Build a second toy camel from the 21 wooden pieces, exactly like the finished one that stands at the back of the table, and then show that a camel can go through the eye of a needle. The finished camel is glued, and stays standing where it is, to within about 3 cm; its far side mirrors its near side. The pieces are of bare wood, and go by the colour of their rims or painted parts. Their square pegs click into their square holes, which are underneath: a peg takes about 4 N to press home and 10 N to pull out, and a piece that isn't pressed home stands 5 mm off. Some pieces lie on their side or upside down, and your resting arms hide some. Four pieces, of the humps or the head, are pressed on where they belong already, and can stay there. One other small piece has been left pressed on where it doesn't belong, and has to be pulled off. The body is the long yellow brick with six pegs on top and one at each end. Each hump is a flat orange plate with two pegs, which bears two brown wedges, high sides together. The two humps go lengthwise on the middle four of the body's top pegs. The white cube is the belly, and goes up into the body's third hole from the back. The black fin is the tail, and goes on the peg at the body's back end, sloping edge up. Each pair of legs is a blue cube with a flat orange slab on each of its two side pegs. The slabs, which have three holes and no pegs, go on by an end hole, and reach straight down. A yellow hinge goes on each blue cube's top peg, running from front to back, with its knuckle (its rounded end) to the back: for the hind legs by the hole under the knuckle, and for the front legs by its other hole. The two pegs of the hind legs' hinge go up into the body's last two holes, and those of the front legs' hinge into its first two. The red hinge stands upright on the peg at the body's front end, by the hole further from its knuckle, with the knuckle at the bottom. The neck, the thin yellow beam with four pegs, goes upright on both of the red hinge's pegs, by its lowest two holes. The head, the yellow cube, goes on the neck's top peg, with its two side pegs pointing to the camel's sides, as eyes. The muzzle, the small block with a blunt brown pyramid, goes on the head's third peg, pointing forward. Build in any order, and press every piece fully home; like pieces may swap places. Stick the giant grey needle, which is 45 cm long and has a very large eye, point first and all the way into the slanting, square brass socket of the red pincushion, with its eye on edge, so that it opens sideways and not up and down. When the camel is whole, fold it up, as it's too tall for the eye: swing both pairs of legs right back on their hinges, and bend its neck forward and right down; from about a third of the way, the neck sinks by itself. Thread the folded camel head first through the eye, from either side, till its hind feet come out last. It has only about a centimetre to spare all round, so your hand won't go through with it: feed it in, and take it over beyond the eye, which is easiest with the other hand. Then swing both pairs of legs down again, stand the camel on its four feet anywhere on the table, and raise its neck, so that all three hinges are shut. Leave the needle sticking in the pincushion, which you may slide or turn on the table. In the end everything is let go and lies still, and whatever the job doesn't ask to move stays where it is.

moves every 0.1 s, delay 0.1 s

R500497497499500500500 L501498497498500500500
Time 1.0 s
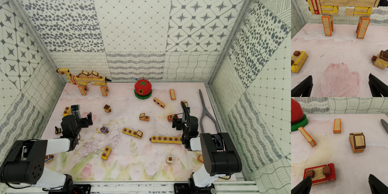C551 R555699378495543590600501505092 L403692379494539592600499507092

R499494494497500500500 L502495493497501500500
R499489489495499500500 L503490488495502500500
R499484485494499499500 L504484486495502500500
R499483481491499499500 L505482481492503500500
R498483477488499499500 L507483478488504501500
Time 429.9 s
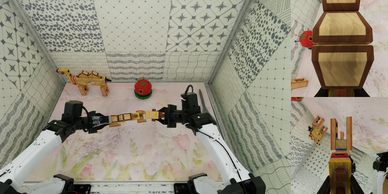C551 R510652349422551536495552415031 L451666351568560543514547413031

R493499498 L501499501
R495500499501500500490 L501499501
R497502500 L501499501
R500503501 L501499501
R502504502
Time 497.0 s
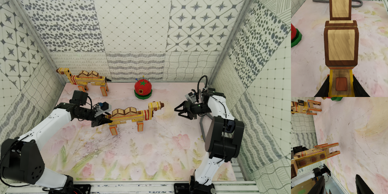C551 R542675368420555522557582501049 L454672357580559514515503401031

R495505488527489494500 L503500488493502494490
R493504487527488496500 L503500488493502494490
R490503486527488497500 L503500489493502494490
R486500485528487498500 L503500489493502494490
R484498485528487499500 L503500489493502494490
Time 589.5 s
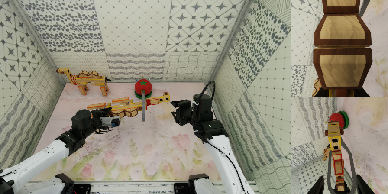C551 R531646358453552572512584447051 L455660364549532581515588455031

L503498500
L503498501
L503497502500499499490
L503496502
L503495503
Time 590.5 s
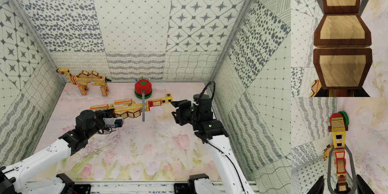C551 R531646358453552572512584447051 L458662363549535580515587453031

L503494502
L503494502
L502494502
L502494502
L501494502
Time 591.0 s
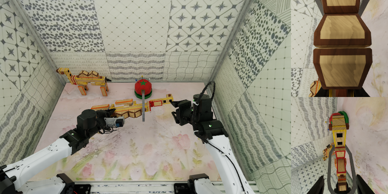C551 R531646358453552572512584447051 L459662363549536579514586452031

L500494503
L500493503
L500493503
L499493503
L499492503
L500492503
L500493503
L499492503
L500492503
L500492503
L499492503
L500492503
L500492503
L499492503
L499492503
L499492503
L499492503
L500492503
L500493502
L499494502
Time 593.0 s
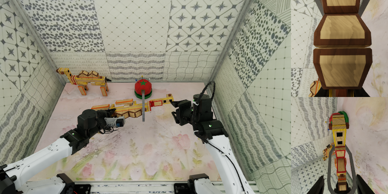C551 R531646358453552572512584447051 L460662363549536580515586452031

L499496501
L500495501
L500496501
L500496501
R493502500 L500498501500499500490
R487503500501499500500 L501500500499499501490
R479506501501498501500 L504500500
R472507501 L507500499498499501490
R470507504501499502500 L509500500
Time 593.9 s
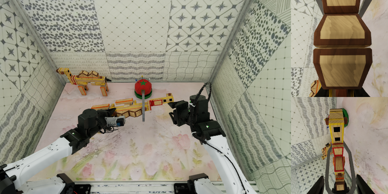C551 R526648357451552570515584448051 L461661363548537580514586451031

R470507506502499503500 L510500501
R481503507502501503500 L506499501
R485502508502502502500 L506499502
R486501510503502502500 L507498502
R488501508502501502500 L506498502
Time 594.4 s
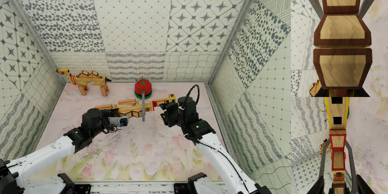C551 R516651359449550569515585450051 L464662363548538579514586450031

R491503508 L508497502
R493502509 L509496502
R494500506 L511495502
R496500503 L511495502
R497498501 L508496502
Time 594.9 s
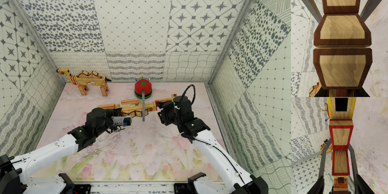C551 R514653362449550570514585450051 L469661363548539579513585450031

R497499500 L506497502
R498499499 L506497502
R498499499 L505497502
R498500499 L506496503
R498500499 L506496502
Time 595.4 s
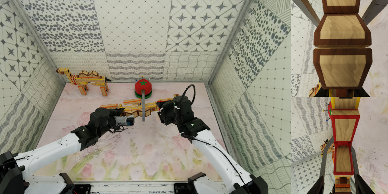C551 R514653362449549570514586450051 L471661364548539579513585449031

R498500499 L505496502
R498500499 L502496502
R498500499 L500496502
R498500499 L500496502
L500495502
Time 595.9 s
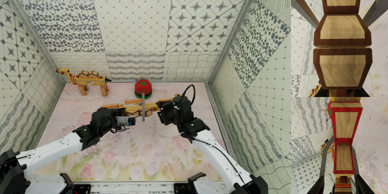C551 R514653362449549570514586450051 L472661364548539579513585449031

L500496502
L500496502
L500496501
L500496501
L500496501
L501497501
L501496501
L501496501
L501497501
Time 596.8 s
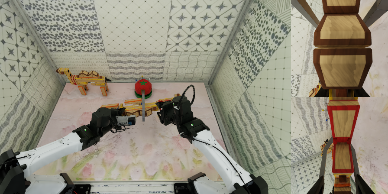C551 R514653362449549570513586450051 L472661364547539579513586450031

L501497501
L501497501
L501497501
L501497501
L501497501
L501497501
L501497501
L501497501
L500498501
L500498501
hold
R494503502
R488506505
R485508507500499501500
R486510509
R492507507
R494505507
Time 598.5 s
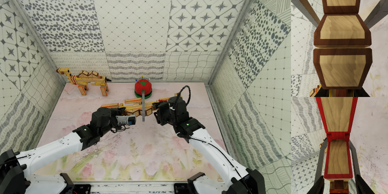C551 R509655363447549569514585450051 L472660364547538579514586450031

R495504509
R495506510
R496507508
R496505507
R495503508
